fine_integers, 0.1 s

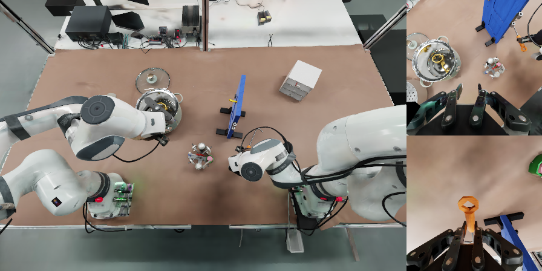R 176 -211 83, 44 -22 -87, 46 89 0, 20. L 186 199 290, 19 -16 -97, -66 -75 -1, 43. Camera -51 22 935, 35 1 -94, 0 -100 -1
17639,-21096,8324,6259,25649,-1604,1983,18551,19947,29044,28417,-10821,3530,4318

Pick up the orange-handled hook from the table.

18188,-20489,5111,6682,25479,-1754,11,18544,19951,29045,28415,-10818,3528,4353
